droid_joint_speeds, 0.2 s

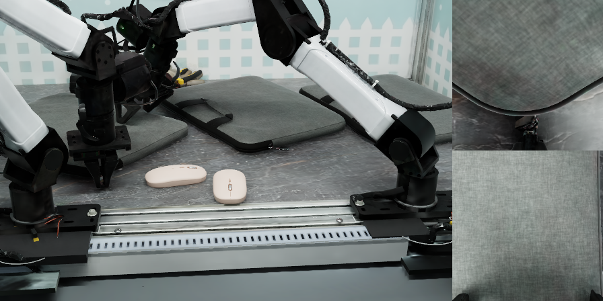R joints 50 148 134 -47 0 0, 389 169 44, 30 37 -88, 77 -63 0, 78. L joints -46 63 27 -49 -7 -56, 121 213 16, 13 3 -99, 20 -98 0, 8. Camera -865 74 502, 91 -7 -40, -8 -100 0

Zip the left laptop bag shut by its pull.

[0.00, 0.00, 0.01, -0.02, 0.01, 0.00, 0.15, -0.09, 0.57, 0.32, 0.18, -0.09, -0.47, 1.00]
